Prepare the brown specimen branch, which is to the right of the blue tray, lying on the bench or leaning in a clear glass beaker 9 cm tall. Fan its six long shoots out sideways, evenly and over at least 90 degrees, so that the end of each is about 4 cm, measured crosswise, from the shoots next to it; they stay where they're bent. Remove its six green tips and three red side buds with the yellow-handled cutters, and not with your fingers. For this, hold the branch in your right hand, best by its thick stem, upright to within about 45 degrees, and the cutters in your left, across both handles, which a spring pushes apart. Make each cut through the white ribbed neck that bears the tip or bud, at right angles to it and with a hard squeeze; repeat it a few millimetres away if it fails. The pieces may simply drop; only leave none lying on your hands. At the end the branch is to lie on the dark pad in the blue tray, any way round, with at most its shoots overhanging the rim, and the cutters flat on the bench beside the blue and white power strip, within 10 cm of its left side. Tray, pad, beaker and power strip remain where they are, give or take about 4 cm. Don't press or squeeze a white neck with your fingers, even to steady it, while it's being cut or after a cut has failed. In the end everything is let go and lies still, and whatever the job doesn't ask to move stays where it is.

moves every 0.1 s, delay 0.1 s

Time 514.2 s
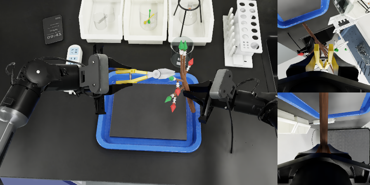C562 R527670340414530540457499409015 L490645337584548526497456590034

R500502499
hold
hold
hold
hold
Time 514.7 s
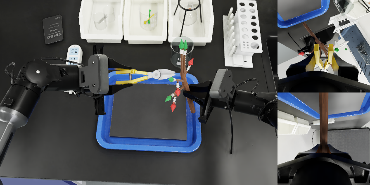C562 R527671340414531540457498410015 L490645336584548526497456590034

hold
L495501501
R499499499 L490502502
L487503502500500501490
R499499499 L485504503
R499495501507498499490 L487506503497498501490
R498492504513496497490 L488508504496497501490
